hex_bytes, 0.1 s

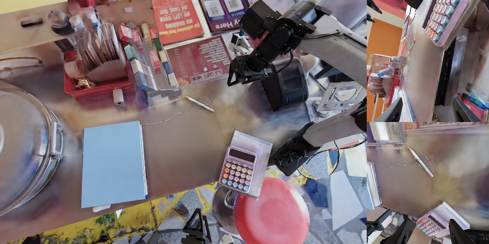R 166 565 309, -32 94 -11, 90 34 29, 55. L 50 695 -99, 20 36 91, 30 86 -40, 67. Camera 910, -1 95 30, 100 1 0

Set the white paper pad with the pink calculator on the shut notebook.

8008008008008008006B786F87F89083F8378D048A
